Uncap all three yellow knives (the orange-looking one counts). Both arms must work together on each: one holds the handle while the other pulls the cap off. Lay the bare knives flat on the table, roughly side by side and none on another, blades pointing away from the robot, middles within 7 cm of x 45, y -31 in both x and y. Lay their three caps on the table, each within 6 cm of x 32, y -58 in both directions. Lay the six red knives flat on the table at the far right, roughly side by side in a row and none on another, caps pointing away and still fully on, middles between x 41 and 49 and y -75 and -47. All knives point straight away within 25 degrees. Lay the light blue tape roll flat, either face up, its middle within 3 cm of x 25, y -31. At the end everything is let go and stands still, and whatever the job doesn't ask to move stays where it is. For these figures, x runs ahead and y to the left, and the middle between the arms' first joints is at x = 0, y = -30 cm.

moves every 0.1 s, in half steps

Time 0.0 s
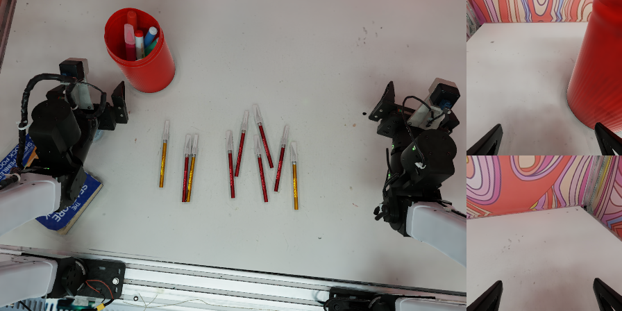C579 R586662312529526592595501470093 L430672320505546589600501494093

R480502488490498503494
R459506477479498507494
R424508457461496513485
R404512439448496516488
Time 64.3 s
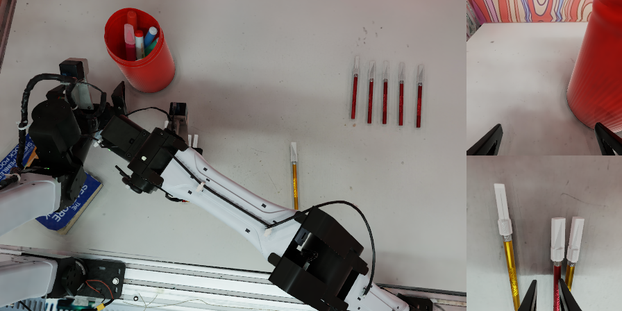C579 R472681278500599515600501495022 L430672320505546589600501494093

R511526493495500493500
R509524493495498495500
R511528493495498493500
R511534493493500493500
R513540490493500491500
R500500500500500500500
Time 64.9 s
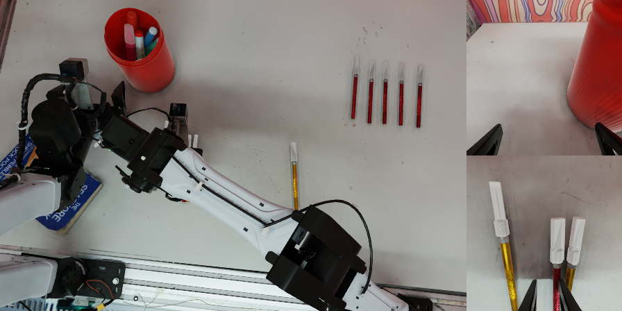C579 R472682278500599515600500495022 L430672320505546589600501494093

hold
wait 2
R502490500500498500505
R502480500500496502505
R502480500500496502508
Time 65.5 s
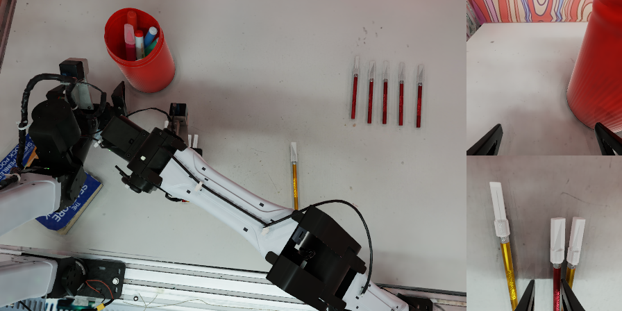C579 R472681278500599515600500495027 L430672320505546589600501494093

R504480498500494502505
R504480498500494502500
R504482500
R504482498
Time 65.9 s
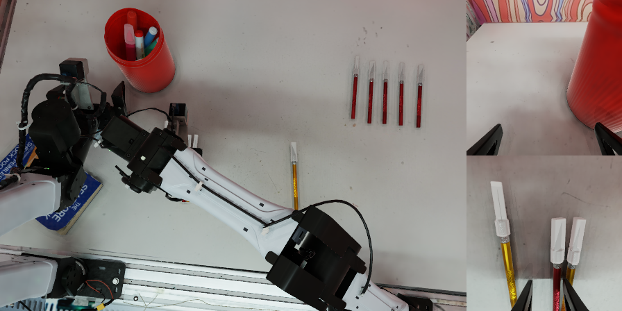C579 R472681278500599515600500496030 L430672320505546589600501494093

R504480498
R504480498
R504480500
R504480500
R504480498
R504480498
R504480500
R504480498
R504480498
R504480498
R504480498
R504480500
R504482500
R504482498
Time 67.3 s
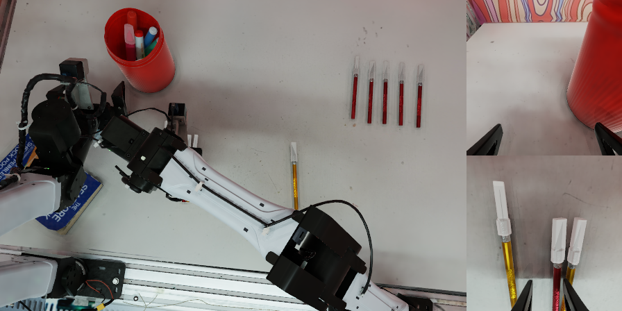C579 R472681278500599515600500497030 L430672320505546589600501494093

R504484498
R504484498
R504484498
R504484500
R504484500
R502484500
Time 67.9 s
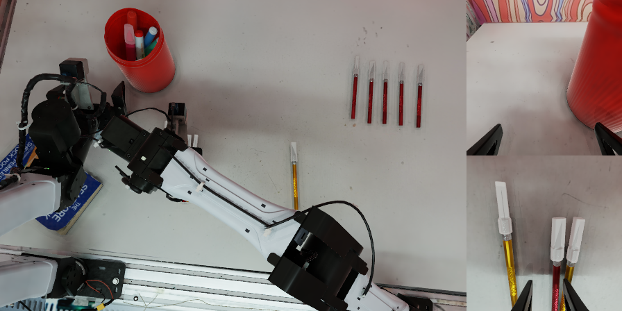C579 R472680278500599516600501498030 L430672320505546589600501494093

R504488498
R504492498
R504492498
R502490500
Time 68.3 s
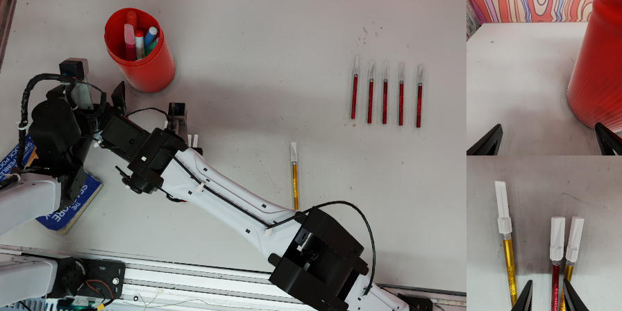C579 R472680278500599516600501498030 L430672320505546589600501494093

R502490500
R502490500
R502490500500500502506
R502490500500500502506
R502490500
R502490500
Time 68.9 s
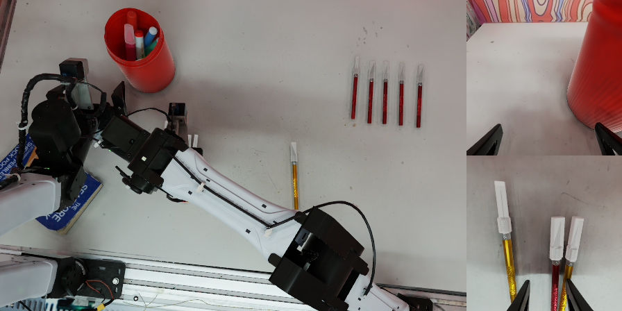C579 R472680278500599516600501498036 L430672320505546589600501494093

R502490500
R500492500
R502500500500500500490
R502508500498500498490
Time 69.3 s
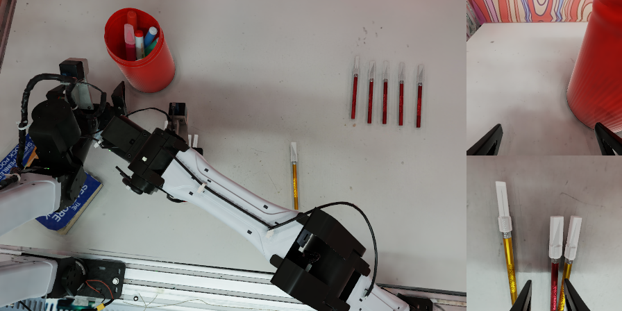C579 R472680278500599516600501498029 L430672320505546589600501494093

R502510500498500498494
R504516498
R504522498496500497500
R506524497496500497500
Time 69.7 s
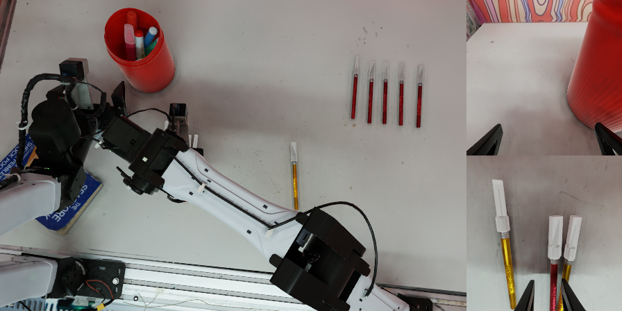C579 R472680278500599516600500498026 L430672320505546589600501494093

R504526498495500495500
R506532497495500495500
R506536497495500493500
R507542495493500493500
R509548495493500491500
R509550495493500491500
R509556493493500489500
R511558493491500489500
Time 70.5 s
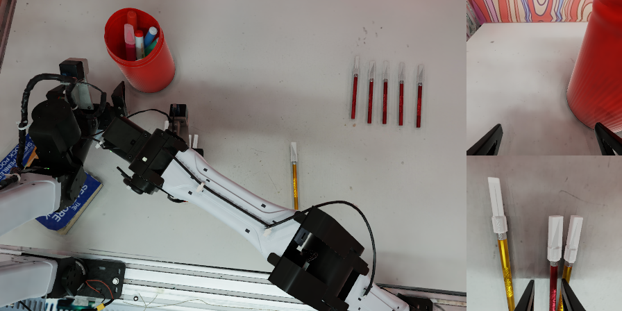C579 R473682278501599515600499498026 L430672320505546589600501494093

R511558493491500489500
R511556493491500489500
R511556493493500489500
R511556493491500489500
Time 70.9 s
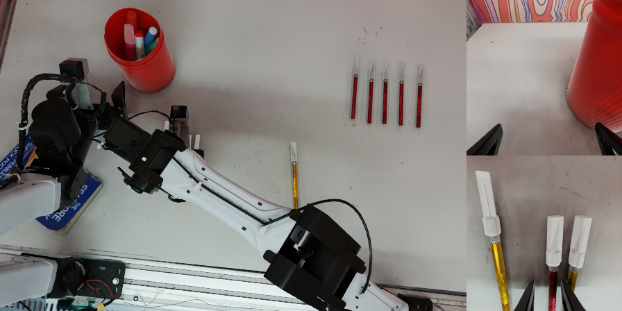C579 R473683278502599514600498498026 L430672320505546589600501494093

R500500500500500500500
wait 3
R500500500
R500498500
R500498500500500500474
R500498500500500500474
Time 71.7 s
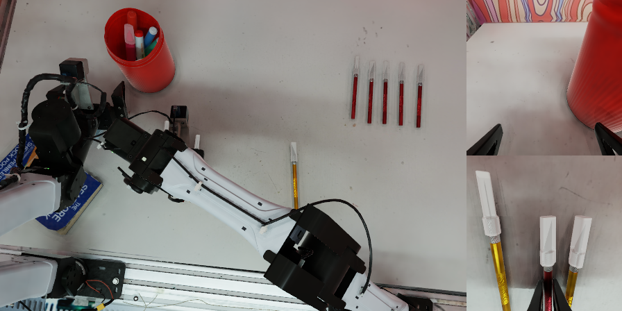C579 R473683278502599514600498498008 L430672320505546589600501494093

R500498500500500500491
R500498500500500500494
R500498500500500500494
R500498500500500500494
R502478500
R504456501
R530432516
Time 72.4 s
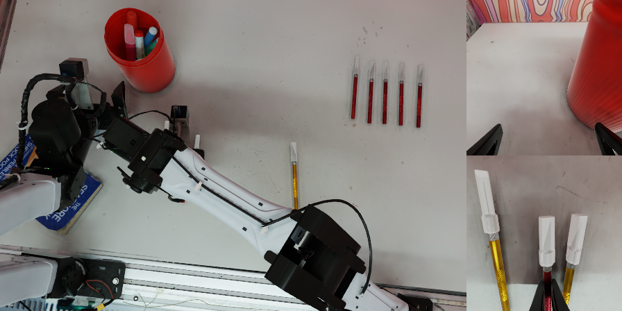C579 R473682277503599514600497498007 L430672320505546589600501494093

R554412532500502502494
R597422553 L516498480490500499489
R631444569500506500494 L534496462480500498489
R652478572 L558492430464500498477
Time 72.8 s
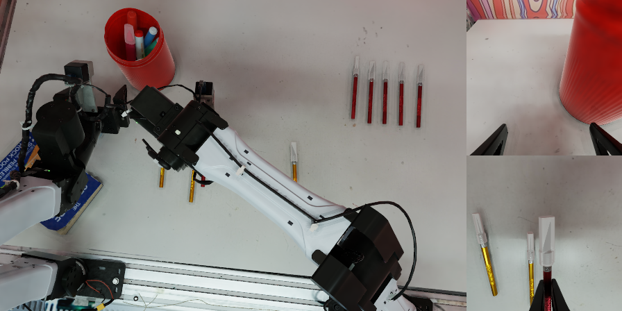C579 R489669286502599515600498494007 L435670317508549587600500491078

R644500573498502498494 L568496411452498500482
R632506574 L566508397440496501473
R626504575500496504494 L558524384430492505482
R624500577501494506494 L547538377426488507474
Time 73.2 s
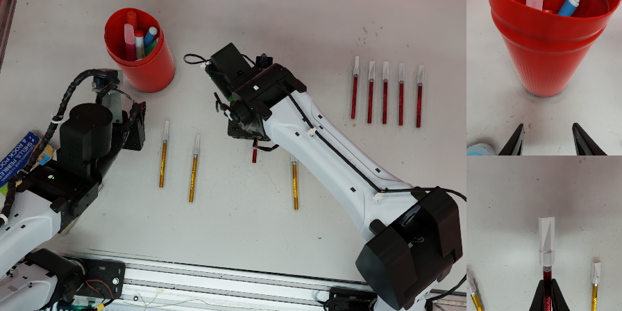C579 R513670297505599512599496490007 L451665305514566574599494486044

R624496577503494506494 L543540374429488509482
R626496577503494506494 L536544379433486508486
R628498573503494506494 L534546383435486510495
R628502571500494504494 L522550403443488511500
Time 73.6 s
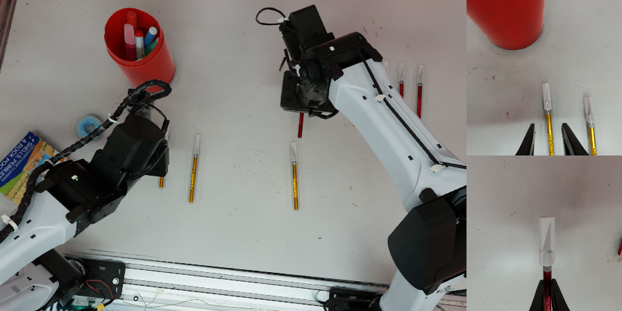C579 R537670310504599513599497487007 L462670289513585551599492488026

R626506573500494504494 L516550417451488510500
R603526568502492504494 L501534445466490506500
R584558558499492504494 L496518466480492504500
R549588534494492503494 L494504483490494503500
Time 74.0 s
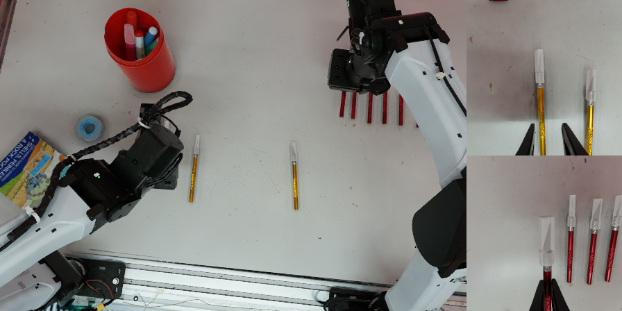C579 R556670319505599515599498486007 L464675281510592538599492493026

R521596524494492503494 L495500489494496503500
R500580516497494504494 L495500491494498503500
R495568509497496504494 L495498493494498503500
R495552509 L495498493497500504500
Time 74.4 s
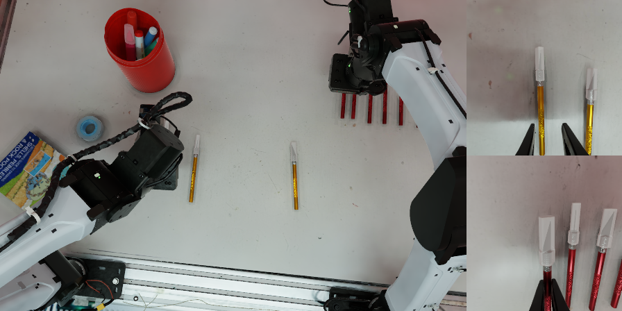C579 R558678321504599514599498488007 L464675281510592537599492494026

R497542504 L495498493
R498538502 L495498495
R498536498495500505494 L495498495
R498538498494500503494 L493498495
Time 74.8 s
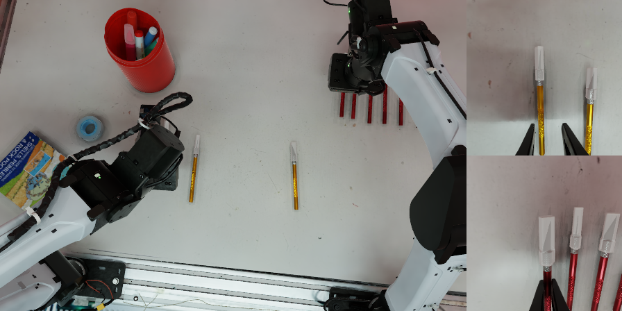C579 R557679322503599516599498489007 L464675281510592537599492493026

R498538496494500503494 L493498495
R498536496494500503494 L493498495
R498536496494500503494 L493498495
R498534496494500503494 L493498495
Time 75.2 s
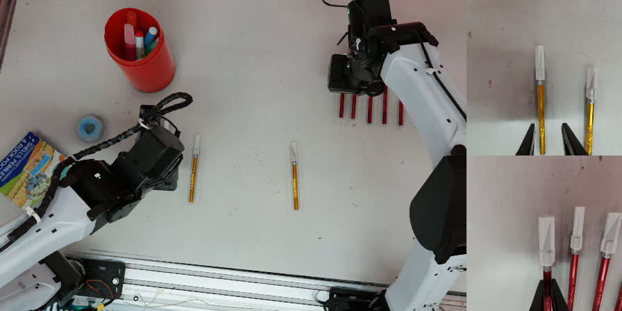C579 R557679322503599516599498489007 L464675281510592537599492493026

R498532498494500503494 L496498497
R500532496494500503494 L496498499
R498532498494500503494
R498532496494500503494
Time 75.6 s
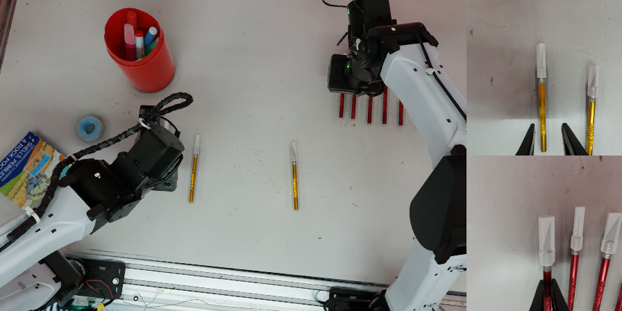C579 R557679322503599516599498489007 L464675280509593536600493493026

R498532496494500503494
R500532498494500503494
R500532498494500503494
R498532496494500503494
R498532496494500503494
R498532496494500503494
R498530498494500503494
R498530498494500503494
R500530498494500503494
R500530498494500503494
R498530498494500503494
R498530496494500503494
R498536496494500503494
R498542498494500503494
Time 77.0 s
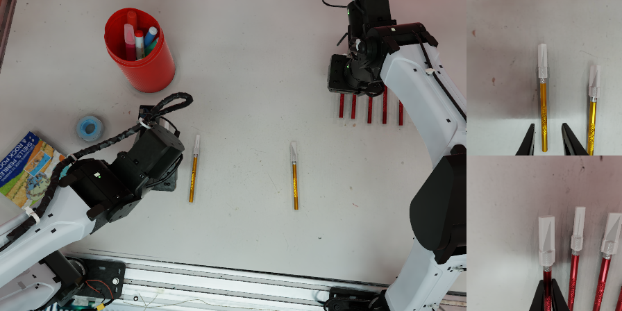C579 R557680322503599516599498489007 L463675280508593536600494494026

R498546496494500503494
R498550498494500503494
R500548496492500503494
R500544498492500503494
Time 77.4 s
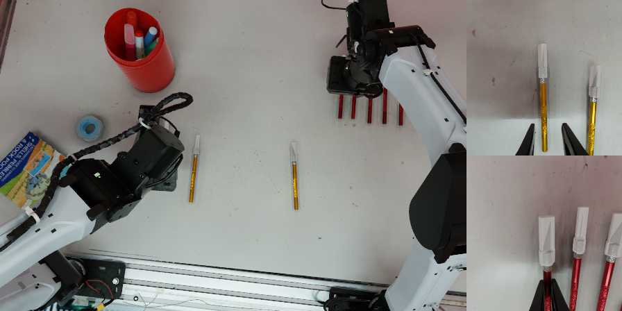C579 R557681322503599516599498489007 L463675280508593536600494494026

R498540496492500503494
R498536496494500503494
R498536498494500503494
R498534498494500503494
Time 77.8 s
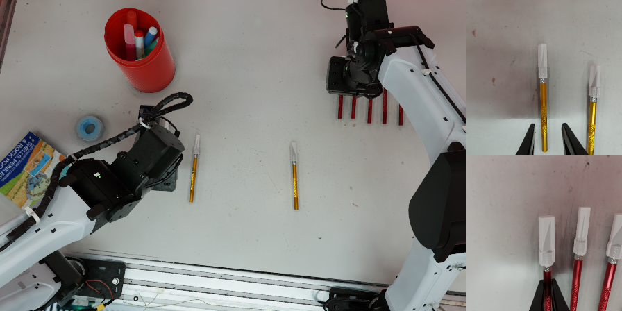C579 R557682322503599516599498489007 L463675280508593536600494494026

R498534496494500503494
R498534496494500503494
R498534496494500503494
R500534496492500503494
R500534496492500503494
R498532496494500503494
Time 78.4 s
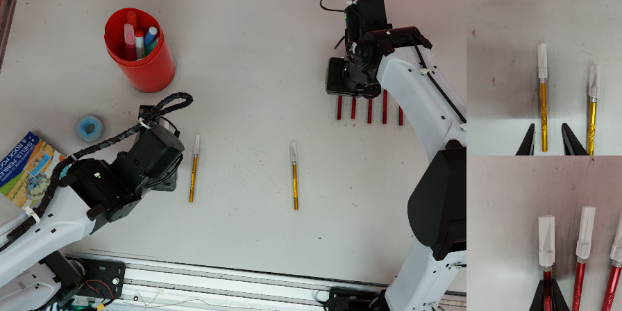C579 R557683322503599515599499489007 L463675280508593536600494494026

R498524496
R498522498
R500520496
R500520498
R500520496
R500520496
R500520498
R500520498
R500520496
R500520498
R500520498
R500520496
R500520498
R500520498 L500506498498500500506
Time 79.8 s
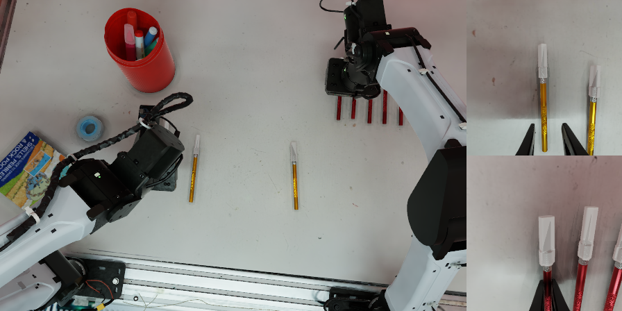C579 R557683322503599515599499489007 L463675280508593536600494494027

R500520496 L500512496496500502506
R500520496 L498514496495500505500
R500520498 L498516496495500505500
R500520498 L498516496495500505500
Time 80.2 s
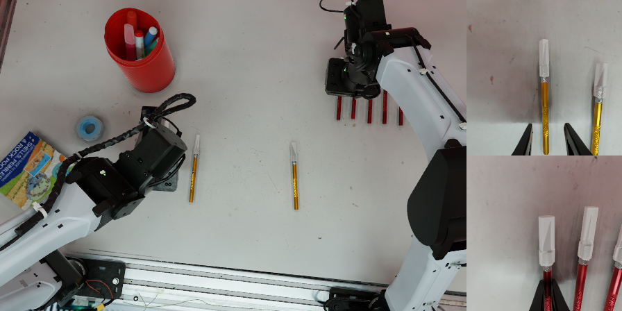C579 R557683322503599515599499489007 L463677280506594534600496494031

R500520496 L496516497495500505500
R500520496 L495516495495500505500
R500520498 L495516495495500505500
R500520496 L495516495495500505500
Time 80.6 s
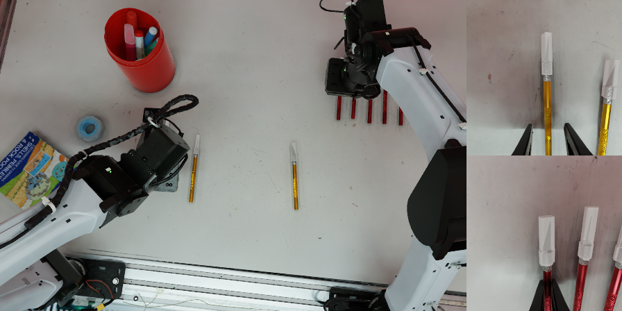C579 R557683322503599515599499489007 L462679279503595531600498494031

R500520496 L495518495493500505500
R500520498 L495518495493500505500
R500520498 L495516495495500505500
R500520496 L495516495495500505500
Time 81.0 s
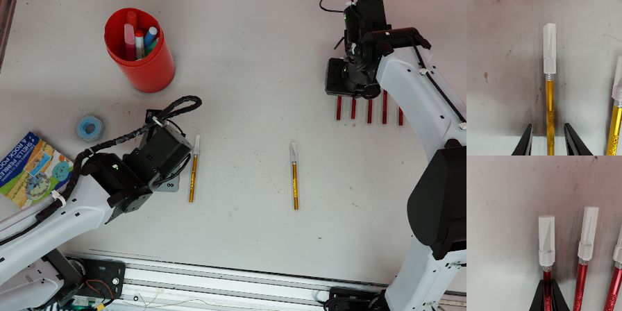C579 R557683322503599515599499489007 L462682279501596529600501494031

R500520496 L495516493495500505500
R500520498 L493518493495500505500
R500520496 L493518493495500505500
R500520496 L493520493493500505500
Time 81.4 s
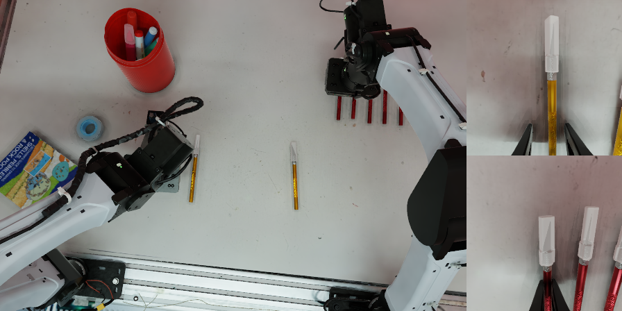C579 R557683322503599515599499489007 L462683278499596527600503494031

R500520498 L500500500500500500500
R500520498 L500500500
R500520498
R500520498
R500520496496500502515 L498498498
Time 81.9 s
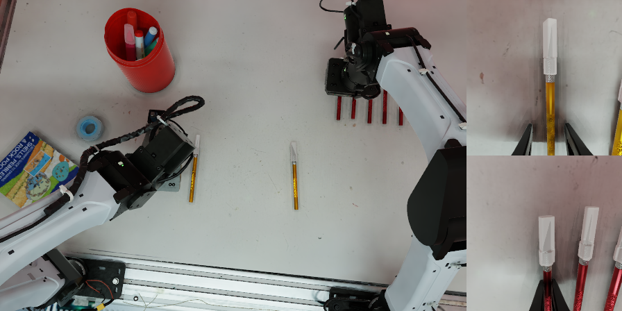C579 R557683322503599515599499489008 L462683279499596527600503494031

R500518496496500502515
R500500498496500500512 L498496498500500500468
R498482496 L500496500500500500468
R485460492497502506500 L504476500500500500488
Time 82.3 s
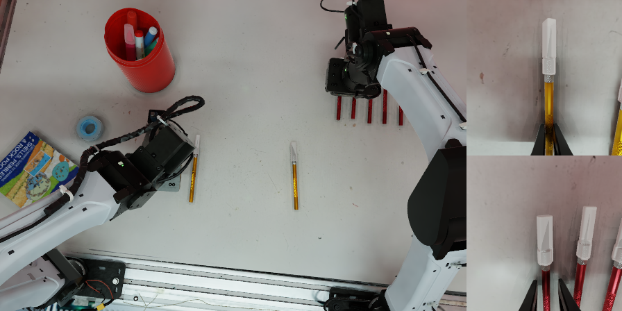C579 R557683322503599514599499489020 L462683279499596527600503494007

R473440491498502514500 L506456501500500500494
R445432481500508532507 L536444512498506482494
R418422474502512548507 L559440517494510466494
R397414468506516562509 L589448523488518449494
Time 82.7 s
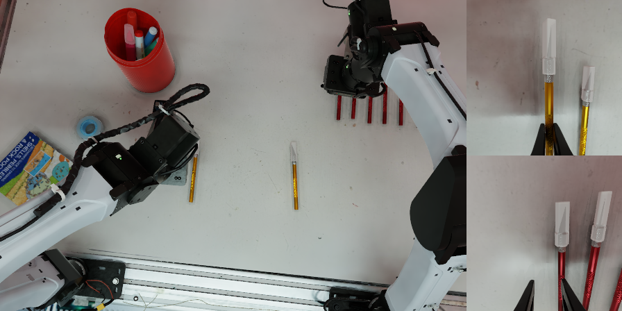C579 R551678319490599512598512486028 L469675282509596527599494492007

R383414462506516568506 L610456527485524439494
R377418463507516572508 L626462529484528431493
R373422469507518574505 L639468529483530426493
R374420473507518576508 L643464533485532423493
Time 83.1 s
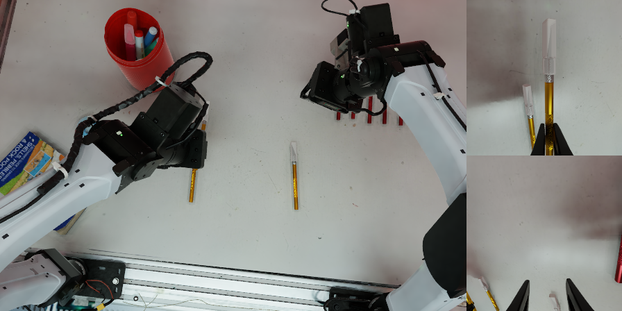C579 R536670311461591514588541477038 L485671287538591517592464485007

R375418479509518577505 L646454537488532421493
R382432490510514565505 L629450533493528428493
R390446503511512553500 L610450527496524436493
R406470520513508537500 L572458515498518454493
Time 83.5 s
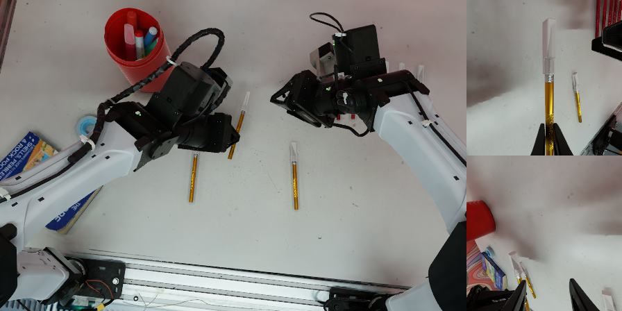C579 R520667307440578518572563471043 L502668291564577506576439479007

R421488526511506523500 L544466511500512468493
R437498530510504515500 L523474507499508478493
R445512529507502511500 L515480508500506484493
R464514521503502508500 L513484506501504488493
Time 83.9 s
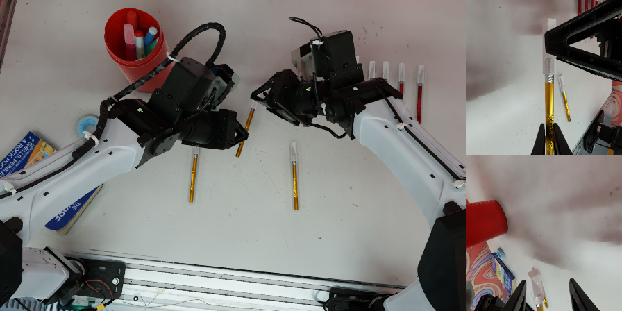C579 R511669309435573521568568472043 L504666291569572504571433478007

R476502517505502505500 L511486507501504490493
R486490514505502505500 L511488507501504490493
R487488512507500505500 L511488507501504490493
R489488509 L509490507501504490493
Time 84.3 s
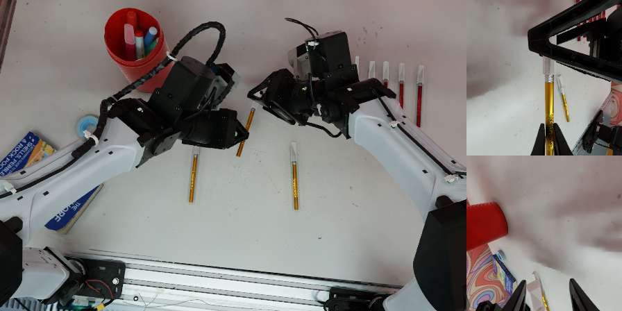C579 R510670310435573522567569472043 L505665291569572504571433478007

R489490507 L509490507501504490493
R489490507 L509488507501502490493
R491492505 L509488507503502490493
R491492505 L509488507503502492493
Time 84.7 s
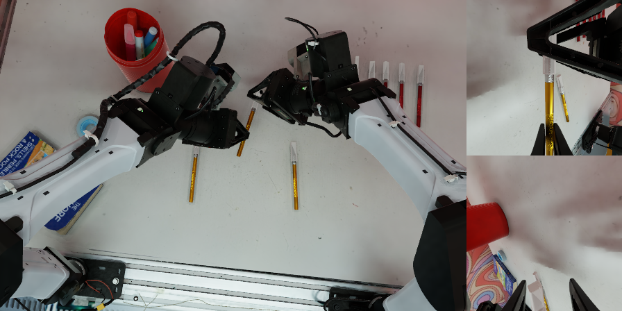C579 R510669310435572522567569472043 L505665291570571504570432478007

R491492505 L509490505503504492493
R491492505 L507490505501504492493
R491492505 L507490505501504492493
R491492505 L507490505501504492493
R491492505 L507490505501504492493
R491492505 L507490505501504492493
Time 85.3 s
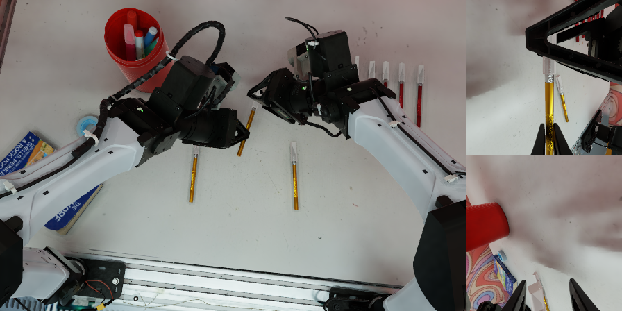C579 R510669310435572523567569472043 L505665291570571503570432478007

R491492505 L507492505501502492493
R492494503 L506494503503502494493
R492494501 L504496501
R494494501
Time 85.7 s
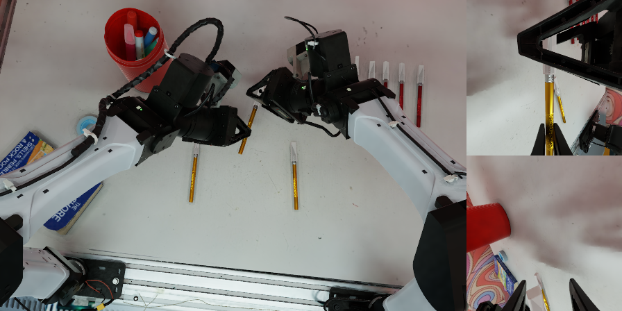C579 R510669311434572523566570473043 L506664292572569504568430477007

R494496501
R494496501
R496496500
R496496500
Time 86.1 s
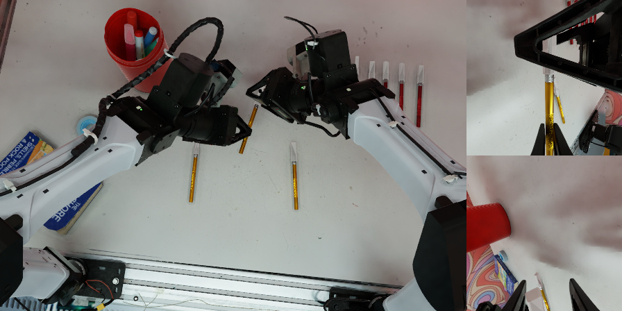C579 R510669311434572523566570473043 L506664292573568504567430477007

R496496500 L500502496
R496496500 L498504496
R496496500 L498504496
R496496500 L498504496
R496496500 L498504496
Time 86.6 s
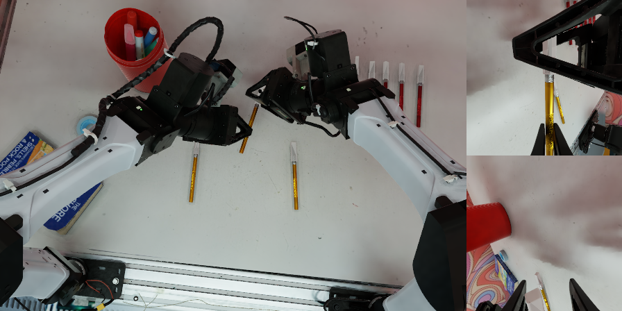C579 R509669311434571523566570473043 L506663293573568504567430477007

R496496502 L498504496
R498498502 L498504496
R500498502 L498504496
R500498504 L498504496
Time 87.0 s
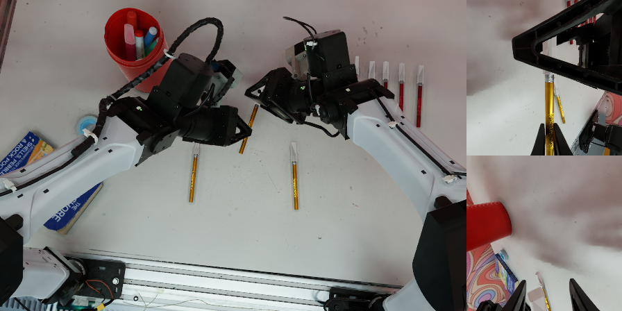C579 R509669311434571523566570473043 L506664292573568504567430477007

hold
hold
hold
hold
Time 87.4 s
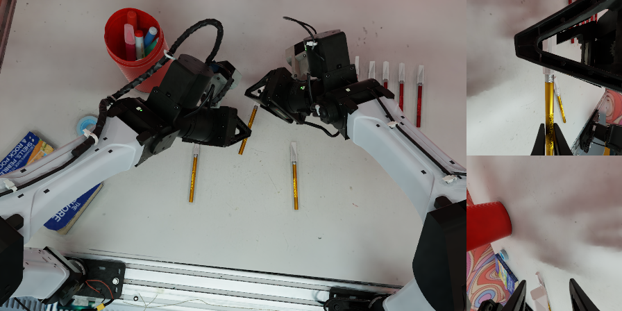C579 R509669311434571523566570473043 L506664292573569504567430477007

R500498502500500500460
R500498502500500500460
R500498502500500500478
R506504501498504496489 L500496502
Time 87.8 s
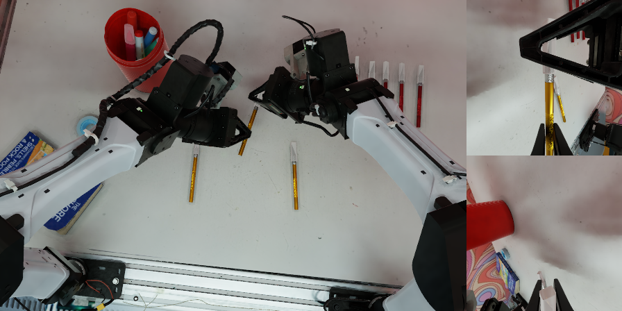C579 R508668311433570523566571475012 L506664292573569503567430477007

R506504501498504496489 L500496502
R506504501498504496489 L500496502
R509502509500504496490 L500500496498502502493
R512500515503506496490 L499504490494502503493
R515498524507508495490 L496508480490504503493
R521494536511512495490 L494514470487506506493
R521490544515512494490 L491518463483506506493
R525488553519514494490 L490522455479508509493
R528486563521516493490 L488526449477510509493
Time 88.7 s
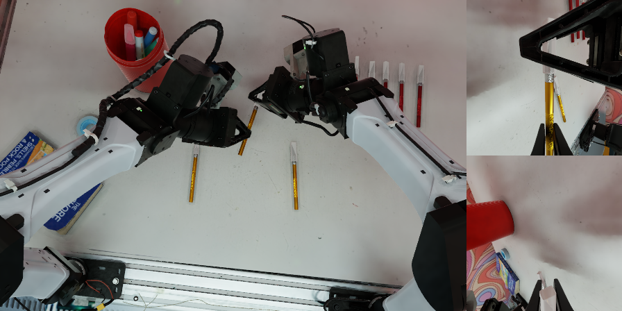C579 R508668311433570523566571475011 L506664292573569503567430477007

R533482575525518493490 L489528445475510509493
R536482582525518493490 L489528443473510509493
R539478586525518493490 L491528441473510509493
R525480559518510496490 L491524457479508507493
